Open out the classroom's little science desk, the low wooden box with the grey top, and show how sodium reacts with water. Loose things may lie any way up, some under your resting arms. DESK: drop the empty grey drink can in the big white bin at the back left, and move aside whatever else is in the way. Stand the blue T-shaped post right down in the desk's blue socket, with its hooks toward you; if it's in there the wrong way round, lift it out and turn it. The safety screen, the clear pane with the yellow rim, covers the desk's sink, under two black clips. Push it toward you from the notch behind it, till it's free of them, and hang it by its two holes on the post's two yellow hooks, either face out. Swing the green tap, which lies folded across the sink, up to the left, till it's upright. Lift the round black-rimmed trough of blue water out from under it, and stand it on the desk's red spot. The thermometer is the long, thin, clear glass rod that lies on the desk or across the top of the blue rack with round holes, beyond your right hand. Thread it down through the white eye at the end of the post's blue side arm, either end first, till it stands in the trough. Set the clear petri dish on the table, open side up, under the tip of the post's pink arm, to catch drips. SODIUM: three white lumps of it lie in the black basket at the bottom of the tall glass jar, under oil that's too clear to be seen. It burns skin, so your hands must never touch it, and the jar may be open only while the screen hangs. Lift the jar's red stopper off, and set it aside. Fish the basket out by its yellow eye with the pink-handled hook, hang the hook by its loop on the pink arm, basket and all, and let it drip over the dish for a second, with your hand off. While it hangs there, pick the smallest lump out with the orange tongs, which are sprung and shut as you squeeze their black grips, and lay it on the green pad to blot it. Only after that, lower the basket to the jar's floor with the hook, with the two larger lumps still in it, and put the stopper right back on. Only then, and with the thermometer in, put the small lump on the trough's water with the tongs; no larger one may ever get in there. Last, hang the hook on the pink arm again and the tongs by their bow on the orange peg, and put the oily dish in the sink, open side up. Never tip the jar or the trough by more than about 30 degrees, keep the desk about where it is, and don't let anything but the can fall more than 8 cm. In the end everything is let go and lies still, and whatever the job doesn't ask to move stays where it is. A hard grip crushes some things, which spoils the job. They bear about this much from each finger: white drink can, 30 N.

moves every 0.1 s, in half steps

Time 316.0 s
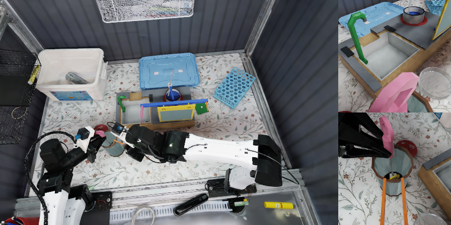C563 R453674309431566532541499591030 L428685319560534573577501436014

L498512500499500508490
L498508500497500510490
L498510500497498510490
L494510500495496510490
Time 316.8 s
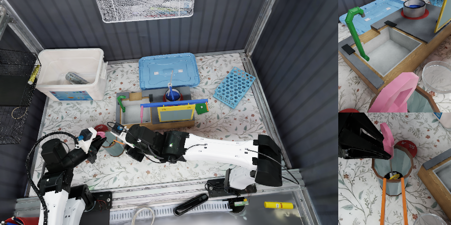C563 R453674309431566532541499591030 L427687319558537572576507436014

L492504497491496509490
L494492496489496507490
L496478496490496503490
L498466498490496501490
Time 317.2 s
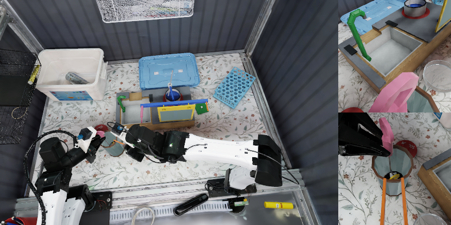C563 R453674309431566532541499591030 L427685319557539572576508436014

L498464496490498499490
L500458494488498495490
L502452494489498491490
L507440491489498487490
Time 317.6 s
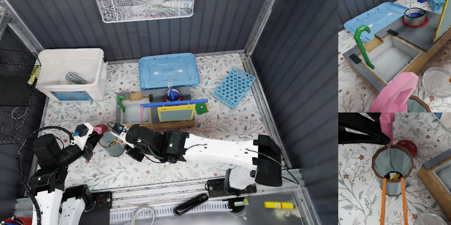C563 R453674309431566532541499591030 L427675319557538573576509435014

L509434491487498485490
L507424491487498485490
L507418491487500487490
L504422494489500489490
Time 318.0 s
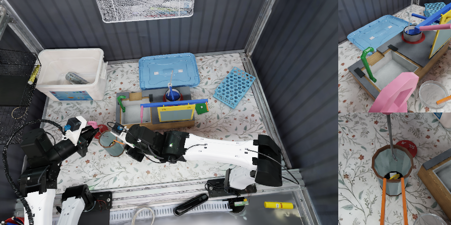C563 R453674309431566532541499591030 L428661319559534573576507435014

L500426498493498491490
L500460496491498491490
L500486494489498493490
L503504492487498493490
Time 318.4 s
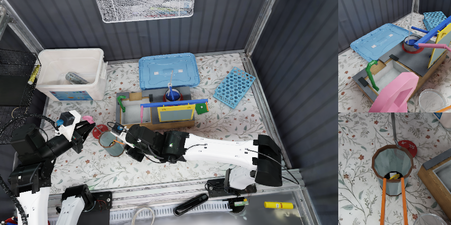C563 R453674309431566532541499591030 L428653320560532573576507435014

L500506494486498495490
L500504496488498495490
L500502496490498495490
L500500496492498495490
